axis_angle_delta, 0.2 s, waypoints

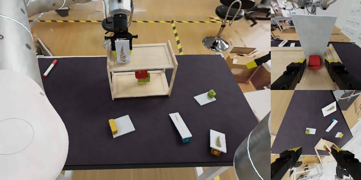R 646 -453 272, 19 56 -81, -57 73 37, 86. L 757 72 233, -75 -5 -66, -7 100 1, 53. Camera 136 27 740, 64 -1 -77, -2 -100 0

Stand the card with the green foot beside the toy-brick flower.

right position: 0.0 0.0 0.0; rotation: -0.04 -0.14 -0.99 0.1; gripper: 8.4
left gripper: 5.3
